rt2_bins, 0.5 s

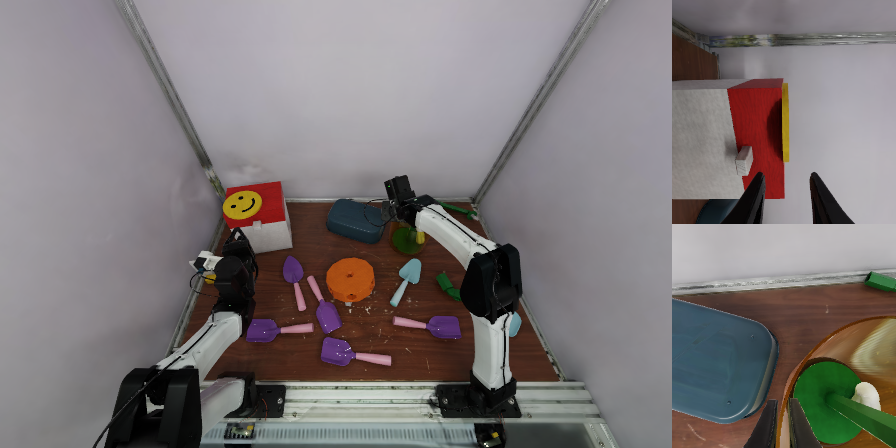R 544 -143 157, 66 -9 -75, -11 -99 2, 7. L 381 352 236, 96 29 0, 0 -1 100, 36. Camera -49 63 800, 64 1 -77, 0 -100 -1

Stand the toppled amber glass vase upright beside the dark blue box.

0 128 128 127 128 129 129 255 128 128 128 128 128 128 156
